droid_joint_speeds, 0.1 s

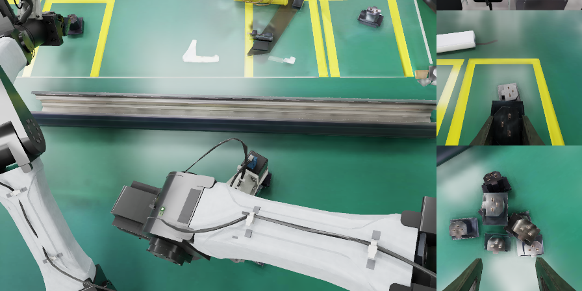R joints 72 99 77 -75 24 105, 153 16 109, 35 -24 -90, -53 -85 2, 60. L joints 25 140 110 -4 24 14, 620 450 88, 86 -4 -51, -3 -100 1, 30. Camera -5 1 699, 44 7 -89, 4 -100 -6

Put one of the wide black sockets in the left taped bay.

[0.06, 0.13, 0.02, 0.05, 0.01, 0.09, 0.36, 0.02, 0.23, 0.28, 0.00, -0.02, -0.02, 1.00]
